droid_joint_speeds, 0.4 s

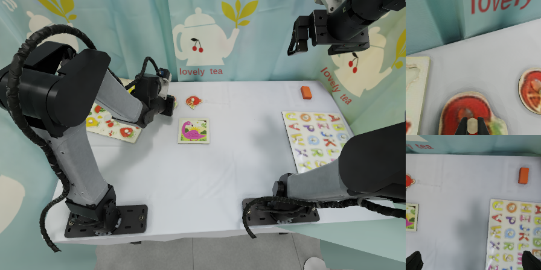R joints -13 78 99 -84 -7 -12, 279 -274 313, 47 1 -88, 1 -100 -1, 93. L joints -19 108 38 34 2 2, 411 84 24, 75 -29 -59, -36 -93 0, 11. Camera -104 3 580, 54 -6 -84, -6 -100 3

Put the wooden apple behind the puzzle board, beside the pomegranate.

[0.00, 0.00, 0.00, 0.00, 0.00, 0.00, 0.00, 0.00, 0.01, -0.01, 0.01, 0.00, 0.00, 1.00]
